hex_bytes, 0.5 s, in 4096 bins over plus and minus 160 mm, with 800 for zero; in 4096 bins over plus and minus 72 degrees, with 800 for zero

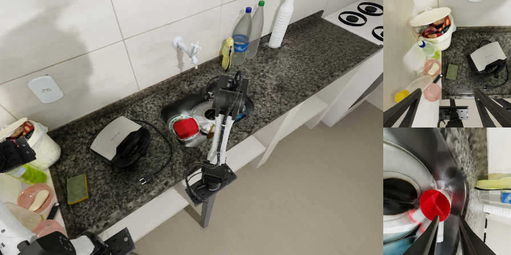R 153 821 768, -6 60 80, 25 -77 59, 34. L -501 516 253, -27 86 42, 84 0 55, 94. Camera 967, -1 82 57, 100 1 0

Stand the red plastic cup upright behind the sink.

79D79285E7FE8007EDA43800800800800800800000
